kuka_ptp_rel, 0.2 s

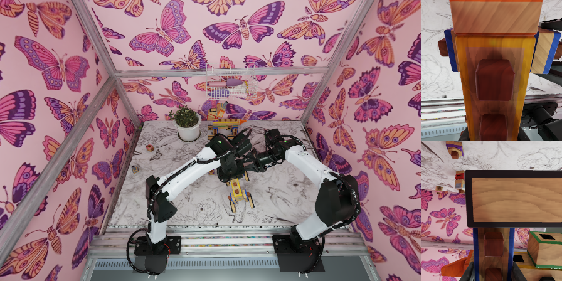R joints 16 92 73 -52 -59 106, 284 -76 201, -8 87 -48, -99 -13 -6, 31. L joints -55 110 117 -84 6 -63, 215 -31 221, 3 -26 -97, 13 -96 26, 31. Camera -121 59 908, 62 1 -79, -1 -100 -2

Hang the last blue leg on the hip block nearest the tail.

R: PTP_REL {A1 0.10, A2 0.64, A3 0.13, A4 -0.16, A5 -0.37, A6 -0.21}
R: GRIP(0.0)
L: PTP_REL {A1 0.05, A2 0.01, A3 -0.12, A4 0.67, A5 0.28, A6 0.31}
L: GRIP(0.0)
